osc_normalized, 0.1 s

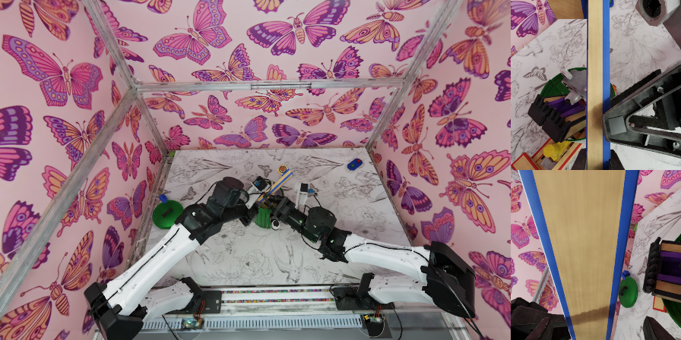R 259 26 267, 68 74 -2, 27 -27 -92, 67. L 248 66 272, 53 -59 -61, -79 -61 -9, 15. Camera -105 73 888, 62 0 -78, -2 -100 -1

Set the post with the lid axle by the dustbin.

[0.001, 0.003, 0.001, 0.000, 0.000, 0.000, -0.45, 0.000, 0.000, 0.000, 0.000, 0.000, 0.000, 1.00]
